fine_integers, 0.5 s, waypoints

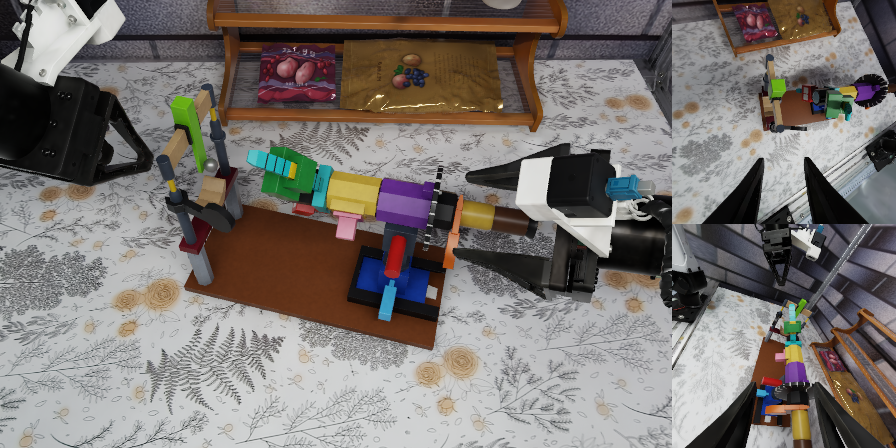R 226 -118 250, 36 89 -28, 88 -22 43, 60. L 277 174 268, 40 -39 -83, -40 -89 23, 44. Camera -30 4 590, 59 -2 -81, -2 -100 1
22553,-11808,24958,-15106,-16303,-15533,5997,27709,17351,26760,26795,-4833,6947,4360

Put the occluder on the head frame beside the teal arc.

25094,-16475,19807,-9488,-18202,-19204,6042,27707,17351,26766,26773,-4849,6965,4342
